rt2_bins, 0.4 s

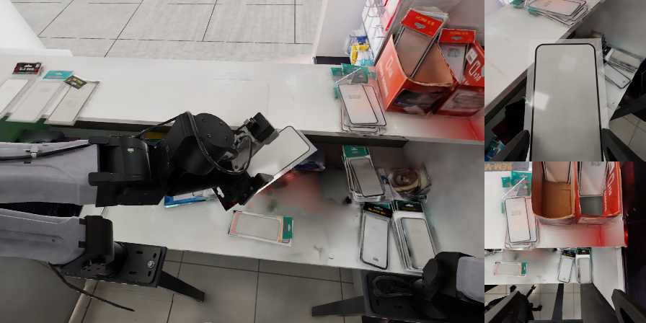R 269 -353 566, 48 -1 -88, -1 -100 1, 92. L 185 20 394, 53 -60 -60, -78 -62 -8, 73. Camera -71 0 804, 53 10 -84, 12 -99 -5

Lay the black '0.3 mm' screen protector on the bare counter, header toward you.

0 128 128 128 128 128 128 0 168 134 146 132 139 166 67
